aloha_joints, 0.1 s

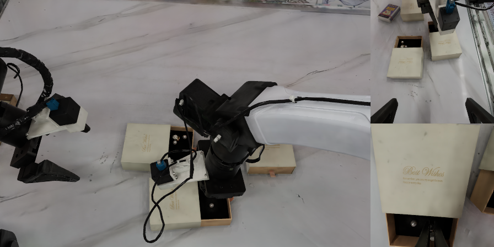R joints 53 105 69 -48 -8 -49, 188 -15 42, -6 16 -99, 98 22 -2, 8. L joints 10 78 49 -69 47 103, 198 215 131, 4 -73 -68, -100 -3 -2, 92. Camera -111 9 707, 55 4 -83, 8 -100 1
[0.182, 1.365, 0.848, -1.198, 0.816, 1.791, 0.99, 0.920, 1.837, 1.197, -0.832, -0.146, -0.863, 0.08]

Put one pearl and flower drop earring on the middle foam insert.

[0.182, 1.365, 0.848, -1.198, 0.816, 1.791, 1.00, 0.922, 1.844, 1.186, -0.805, -0.129, -0.854, 0.05]
